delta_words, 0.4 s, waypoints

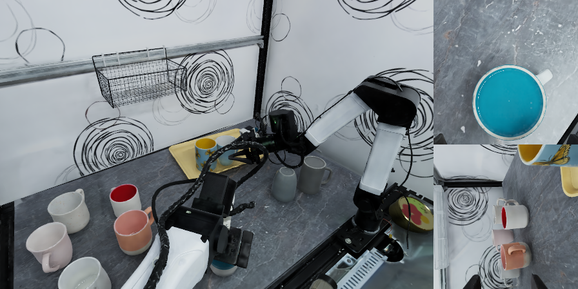R 46 453 667, -97 24 0, 24 97 4, 41. L 6 485 348, 15 83 53, 96 2 -29, 94. Camera 615, 0 54 84, 100 0 0

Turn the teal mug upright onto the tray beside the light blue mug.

R left 4 up 20 near 3 tipaway 3 ccw 2 tipleft 4 close 1 L right 2 down 2 near 4 tipnear 2 cw 1 open 1
